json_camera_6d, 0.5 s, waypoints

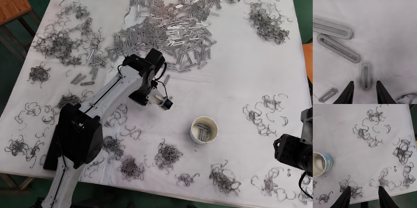R 349 115 540, 12 -3 99, 94 32 -10, 45. L -46 -23 799, 1 32 95, -54 80 -27, 36. Camera 761, 1 -35 -93
{"right": {"position": [0.349, 0.115, 0.540], "rotation": [0.311, -0.948, -0.065, 0.943, 0.316, -0.105], "gripper": 0.045}, "left": {"position": [-0.046, -0.023, 0.799], "rotation": [0.844, 0.506, -0.175, -0.536, 0.801, -0.267], "gripper": 0.036}}

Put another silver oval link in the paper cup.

{"right": {"position": [0.349, 0.115, 0.540], "rotation": [0.311, -0.948, -0.066, 0.943, 0.316, -0.105], "gripper": 0.045}, "left": {"position": [-0.047, -0.017, 0.810], "rotation": [0.844, 0.505, -0.178, -0.536, 0.793, -0.290], "gripper": 0.036}}
